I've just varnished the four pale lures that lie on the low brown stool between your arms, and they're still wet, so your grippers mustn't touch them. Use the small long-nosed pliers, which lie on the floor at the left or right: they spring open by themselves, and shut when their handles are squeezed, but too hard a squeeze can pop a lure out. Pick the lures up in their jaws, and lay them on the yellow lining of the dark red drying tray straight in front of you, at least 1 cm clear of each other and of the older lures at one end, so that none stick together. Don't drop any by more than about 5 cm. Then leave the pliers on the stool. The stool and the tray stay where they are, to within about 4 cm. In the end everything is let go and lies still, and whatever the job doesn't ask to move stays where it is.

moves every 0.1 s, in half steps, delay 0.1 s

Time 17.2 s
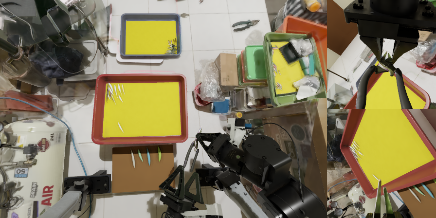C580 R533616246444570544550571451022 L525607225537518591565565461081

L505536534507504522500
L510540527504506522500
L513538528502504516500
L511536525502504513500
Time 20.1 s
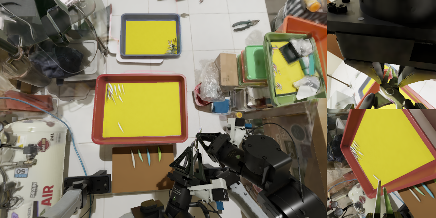C580 R533616246444570544550571451022 L529611237538516591561570462057

R502502499500500500529
R500502500500500500516
L502492499
L500492500
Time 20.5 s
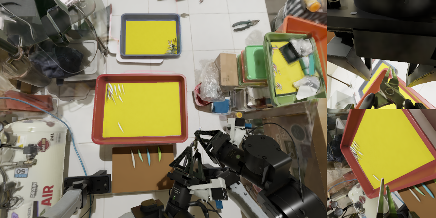C580 R533616246444570544550571451050 L529612237538517591560570462057

L500492500
R518482487 L500492500
R534464475 L500492500
R547442490507494492540 L500494500
R550424511518486491540 L500494500
R542438536528474484521 L490500497496506505500
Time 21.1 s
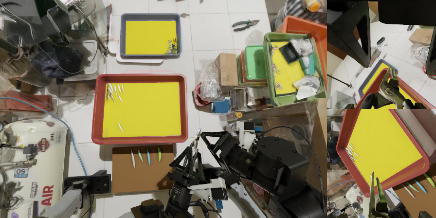C580 R541609244447572545551569449089 L529612237538517591560570462057

R530462555529466476500 L480506493494514512500
R523482562529460472500 L467510489491522519500
R525484564530460470500 L454504484490528520500
R527488564530460470500 L450504482489534523500
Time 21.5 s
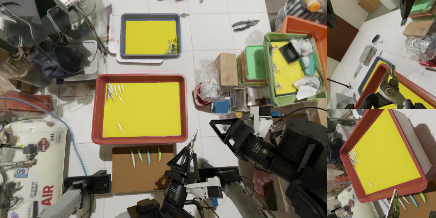C580 R546607255450574545566566465092 L525616236542525587548575455057

R530488565532460469500 L453510480488536524500
R533490565532460469500 L456520480487538527500
R535494568532462469500 L458524476487538529500
R535496564530464473500 L459528475487540529500
